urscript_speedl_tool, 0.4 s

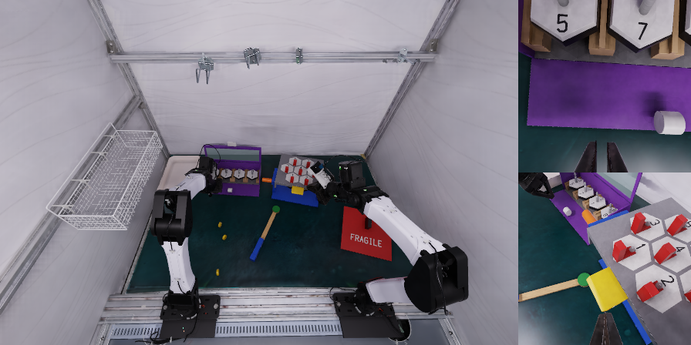R 197 659 496, -61 58 54, 66 0 75, 0. L -218 826 619, 5 89 46, 100 -5 -2, 7. Camera 887, 0 75 66, 100 0 0

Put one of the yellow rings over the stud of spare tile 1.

speedl(in_tool([0.000, 0.000, 0.000, 0.00, 0.00, 0.00]), a=5) # right
rq_move(255) # right
speedl(in_tool([-0.114, 0.007, -0.044, -0.05, -0.34, -0.61]), a=5) # left
rq_move(204) # left
